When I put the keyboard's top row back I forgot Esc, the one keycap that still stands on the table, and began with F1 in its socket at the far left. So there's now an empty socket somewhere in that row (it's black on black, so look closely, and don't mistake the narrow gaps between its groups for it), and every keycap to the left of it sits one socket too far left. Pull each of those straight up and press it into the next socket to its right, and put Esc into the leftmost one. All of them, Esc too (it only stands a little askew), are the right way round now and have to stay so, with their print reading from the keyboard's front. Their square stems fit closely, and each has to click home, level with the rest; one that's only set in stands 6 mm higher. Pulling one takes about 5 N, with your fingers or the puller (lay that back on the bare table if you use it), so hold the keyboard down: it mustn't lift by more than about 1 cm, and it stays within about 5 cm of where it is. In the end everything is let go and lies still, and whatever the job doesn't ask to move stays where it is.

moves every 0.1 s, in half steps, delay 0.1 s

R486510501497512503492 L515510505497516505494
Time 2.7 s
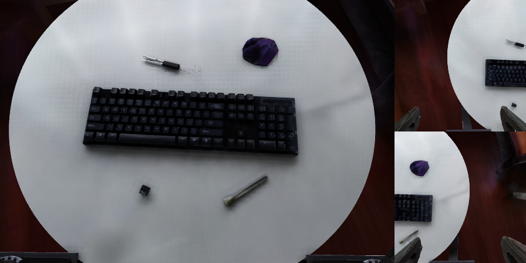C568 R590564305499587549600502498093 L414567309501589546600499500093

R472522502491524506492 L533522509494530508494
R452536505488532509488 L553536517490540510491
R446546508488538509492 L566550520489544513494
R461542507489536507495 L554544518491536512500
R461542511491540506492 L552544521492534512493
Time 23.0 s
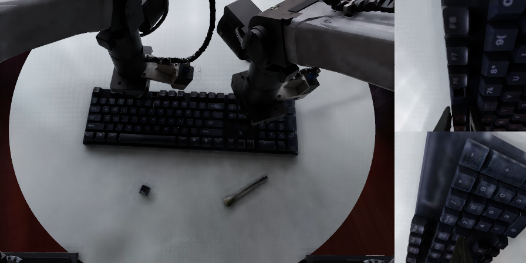C568 R530633312501600500529500404000 L474637327498600499494499400023

R497552505 L500492500
R497552503 L500492500
R497552503 L502492500
R497552503 L502492500
R497552505 L500492502
R497552505 L500492502
R497552505 L500494502
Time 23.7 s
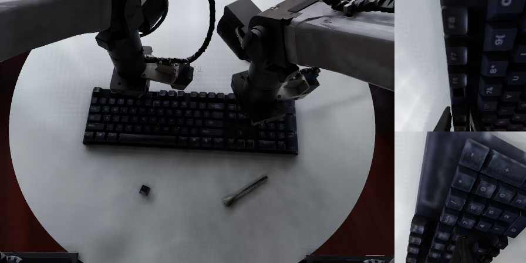C568 R530633312501600500529500404000 L474637327499600500493500400023

R497552503 L502494502
R497552503 L500494500
R497552503 L500494500
R497552505 L500496498
R497552505
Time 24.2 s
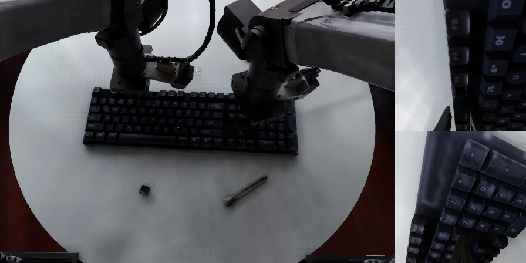C568 R530633312501600500529500404000 L474637327499600501493501400023

R497552505
R497552503
R497552503
R497552505 L500500498498500500477
R497552505 L500500498498500500477
R497552503 L500500500500500500486
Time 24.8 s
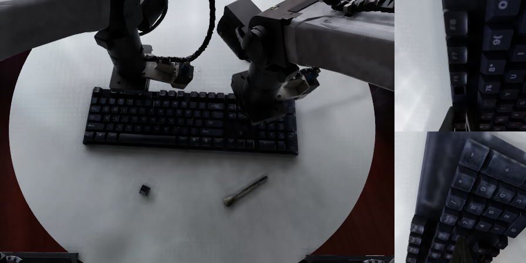C568 R530633312501600500529500404000 L474637327499600501493500400015

R497552503 L500500500500500500486
R497552503 L500500500500500500486
R497552503 L500482500
R497552503 L500464500
R499552504 L500454500
R499552504 L500446500
R497552503 L500452500
R497552503 L500472500
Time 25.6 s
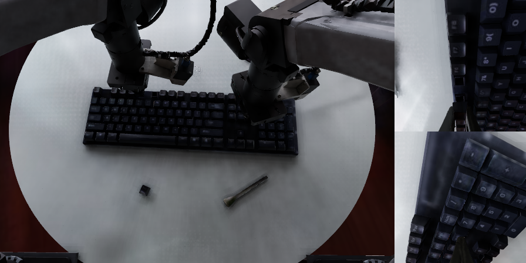C568 R530633312501600500529500404000 L474632327499600501493500400015

R497552503 L514494499
R497552505 L527502500
R497552503 L530504503
R497552503 L531514501
R497552505 L525522500497496503490
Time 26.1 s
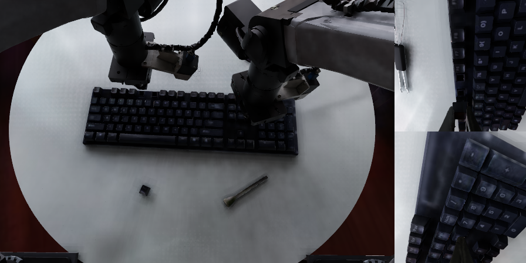C568 R530633312501600500529500404000 L477628327500600502491502400015

R498552502 L521526503495494503490
R497552505 L521530503495494503490
R497552503 L517528502497496503490
R497552503 L512530499
R497552503 L506532501
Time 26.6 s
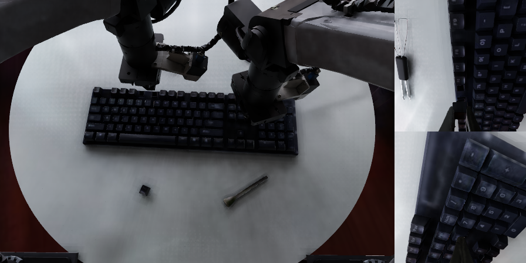C568 R530633312501600500529500404000 L481628327500600502491502400015

R497552505 L503534503
R497552503 L503536503
R497552505 L502536502497496503490
R497552503 L500536500495496503490
R497552503 L500536498495496503490
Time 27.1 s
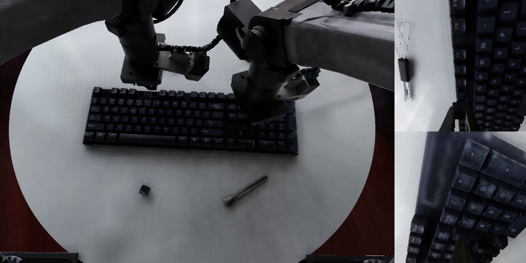C568 R530633312501600500529500404000 L481628327500600503491503400015

R497552503 L500536498495496503490
R497552505 L500534498495496503490
R497552503 L500530498
R497552505 L500518500
R497552503 L500506502
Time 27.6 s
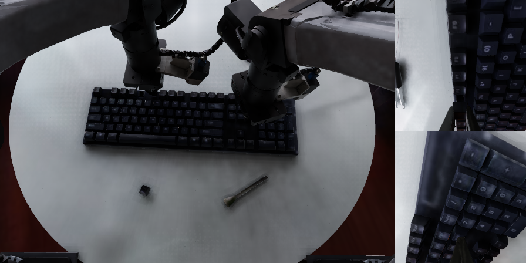C568 R530633312501600500529500404000 L481632326499600500493500400015

R497552503
R497552503
R498552502
R497552505
R497552505 L500498498
R497552503 L500500498
R497552503 L499510496498500500490
R497552503 L499518494497500503490
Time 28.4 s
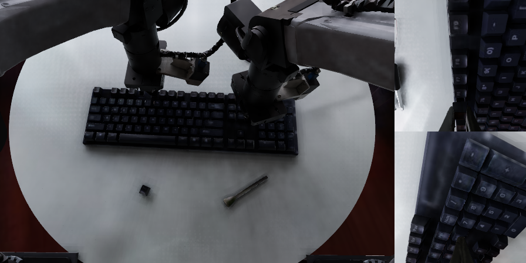C568 R530633312501600500529500404000 L481633326499600500493500400015

R497552503 L499520496495500503490
R499552504 L499520496495500503490
R497552505 L499520496
R497552503 L497520495495500503490
R497552503 L496526493493500504490
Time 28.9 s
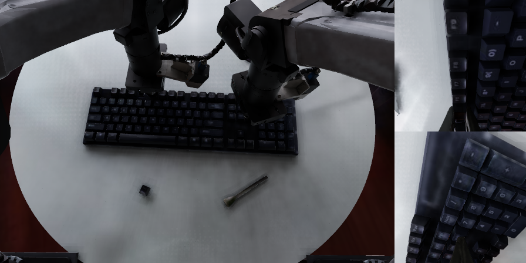C568 R530633312501600500529500404000 L481635326498600499493499400015

R497552503 L496530491491500506490
R497552505 L496530491491500506490
R498552502 L494528491491500506490
R497552503 L494522491493500504490
R497552503 L494520491493502504490
R497552503 L494522491493502504490
R497552505 L495520489493502504490
R497552503 L495520489493500504490
R498552502 L496520491493500504490
R497552505 L494520491493500504490
R497552505 L497510497498502500490
R497552503 L500498500505502497490
R497552503 L502498500505502497514
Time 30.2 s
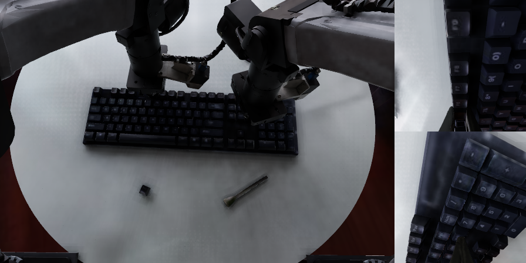C568 R530633312501600500529500404000 L481637326498600498494498400015

R497552503 L502500500503500497508
R497552505 L500500500502500498506
R497552505 L503492503
R497552503 L503492503
R497552503 L503492503
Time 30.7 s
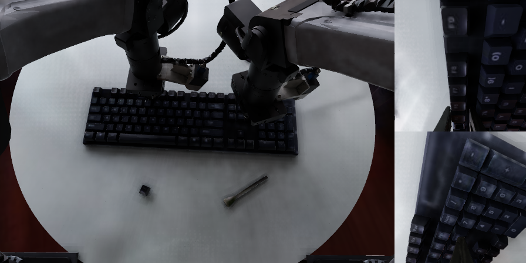C568 R530633312501600500529500404000 L481637326498600499494499400023

R497552503 L503492503
R499552504 L503474503
R497552505 L504454501
R497552503 L499444504
R497552503 L494434510
R497552503 L469444509
R497552505 L444454507
R497552505 L446462506
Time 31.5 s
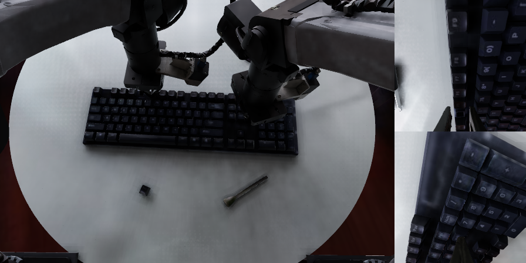C568 R530633312501600500529500404000 L480633327498600499494499400023

R497552505 L444474505
R497552503 L453484503
R497552503 L463490498504506499500
R497552503 L477490505506504499500
R497552505 L492492510507504496500
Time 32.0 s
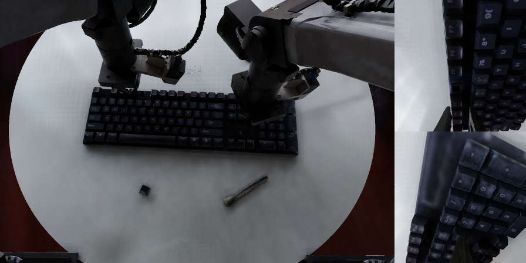C568 R530633312501600500529500404000 L470633326498600497495497400023

R497552505 L501498512507504496500
R497552503 L502502508506502499500
R497552503 L502500508506502499500
R497552505 L499502506
R497552505 L499506504
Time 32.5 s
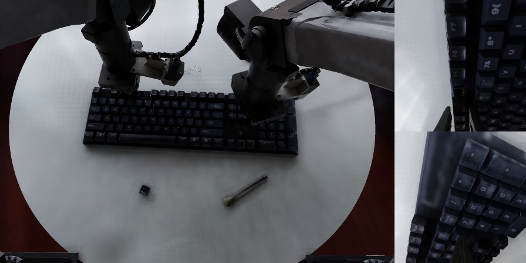C568 R530633312501600500529500404000 L470634327499600499494499400023

R497552505 L498508502
R497552503 L498510502
R497552503 L498506502
R497552503
R497552505 L499496504
